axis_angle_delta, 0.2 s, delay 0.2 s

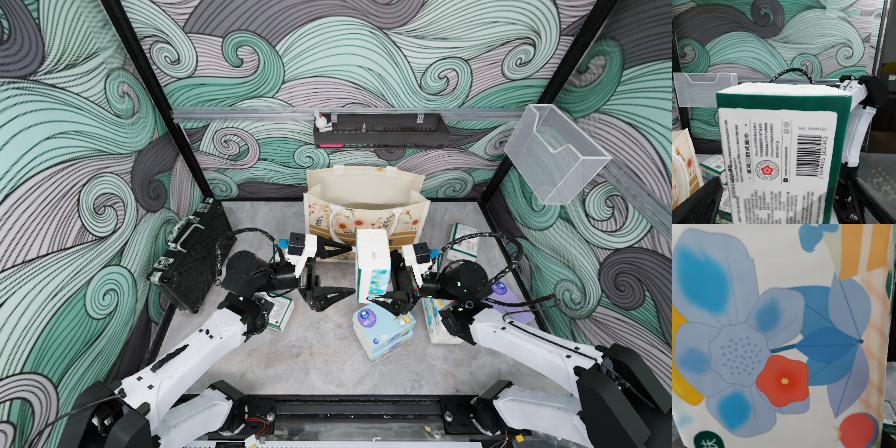R 212 -14 304, 0 99 16, 99 1 -10, 83. L 208 36 353, 2 -98 17, -100 -2 1, 93. Camera -58 59 802, 65 0 -76, 0 -100 0

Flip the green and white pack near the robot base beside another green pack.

right position: -1.1 0.0 -1.1; rotation: -0.22 0.97 -0.13 17.8; gripper: 4.2
left position: 2.3 4.6 -4.6; rotation: 0.29 0.71 0.64 17.5; gripper: 9.4
